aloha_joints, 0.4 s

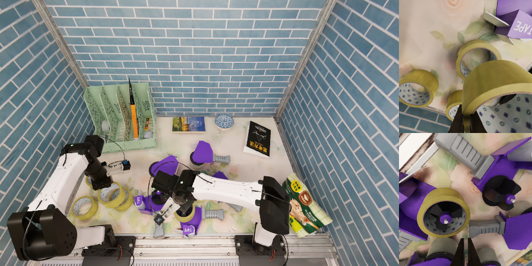R joints 70 98 79 -58 6 -71, 139 30 129, 16 18 -97, 62 75 24, 5. L joints 6 76 64 -79 0 66, 204 325 144, -1 0 -100, -87 -49 1, 8. Camera -124 -48 880, 64 -1 -77, -1 -100 1
[0.106, 1.320, 1.119, -1.374, 0.006, 1.158, 0.08, 1.224, 1.704, 1.378, -1.016, 0.103, -1.240, 0.05]

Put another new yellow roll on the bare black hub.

[-0.427, 1.397, 1.164, -1.349, 0.002, 0.338, 0.00, 1.224, 1.704, 1.378, -1.016, 0.103, -1.240, 0.04]
